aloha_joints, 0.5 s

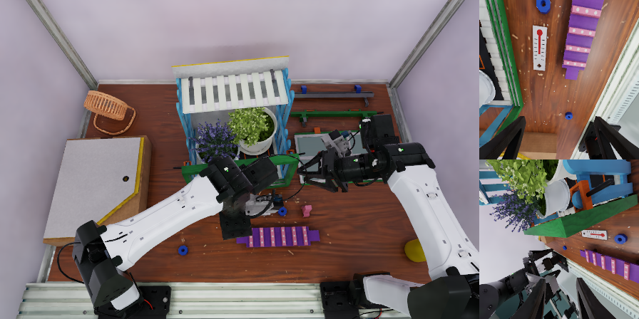R joints 3 81 70 -63 -54 28, 269 -150 224, 10 82 -57, -23 -54 -81, 37. L joints -55 103 96 -82 1 26, 186 24 159, -2 -2 -100, -99 -14 2, 83. Camera 9 11 875, 42 0 -91, -2 -100 -1
[-0.968, 1.803, 1.679, -1.428, 0.015, 0.453, 0.90, 0.053, 1.418, 1.226, -1.106, -0.943, 0.495, 0.40]

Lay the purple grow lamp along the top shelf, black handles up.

[-0.991, 1.840, 1.704, -1.442, 0.011, 0.439, 0.91, 0.040, 1.461, 1.254, -1.174, -0.977, 0.498, 0.39]
